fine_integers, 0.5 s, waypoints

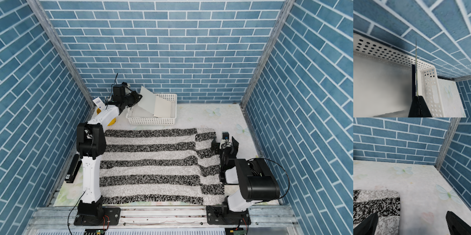R 363 -331 108, 97 -15 -17, -13 -98 14, 92. L 649 172 173, 78 -46 -42, -5 -71 70, 2. Camera -125 -60 871, 65 0 -76, 0 -100 0
36275,-33136,10818,22672,-84,18886,9240,64903,17246,17286,21483,3764,10580,223

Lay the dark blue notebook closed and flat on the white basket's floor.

36279,-33133,10830,22670,-86,18893,9240,64797,15987,13576,24152,2879,11110,0
